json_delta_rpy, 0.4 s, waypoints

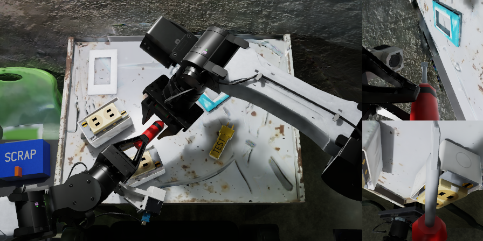R 221 70 792, -31 49 -81, -65 -73 -20, 39. L 191 96 786, 74 -58 -33, -11 37 -92, 22. Camera -1 -8 1504, 31 4 -95, 1 -100 -3

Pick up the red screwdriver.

{"right": {"position": {"x": 28.4, "y": -34.7, "z": 27.6}, "rotation": {"roll": 0.9, "pitch": -20.2, "yaw": -9.0}, "grip": 0.36}, "left": {"position": {"x": 0.6, "y": 0.8, "z": 2.1}, "rotation": {"roll": -0.6, "pitch": 0.2, "yaw": 0.7}, "grip": 0.11}}
